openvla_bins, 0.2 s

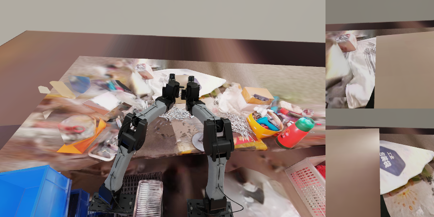R 167 -122 961, 6 -48 88, 100 3 -5, 4. L 52 -141 959, 6 -53 85, 100 7 -2, 4. Camera 831, 2 -66 -75

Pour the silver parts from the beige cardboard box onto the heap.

128 129 129 127 129 129 0 128 127 128 128 128 128 10
